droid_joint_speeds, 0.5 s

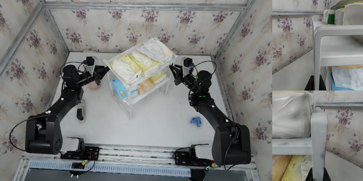R joints 6 77 43 33 -34 0, 397 -168 279, 77 64 -1, 64 -77 0, 12. L joints -1 77 43 33 53 0, 370 165 280, 59 -81 -1, -81 -59 0, 5. Camera -154 -10 917, 53 3 -85, 5 -100 0

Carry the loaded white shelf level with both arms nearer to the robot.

[-0.01, -0.01, -0.02, -0.03, -0.01, 0.00, 0.63, 0.01, -0.01, -0.01, 0.00, 0.00, 0.00, 0.63]
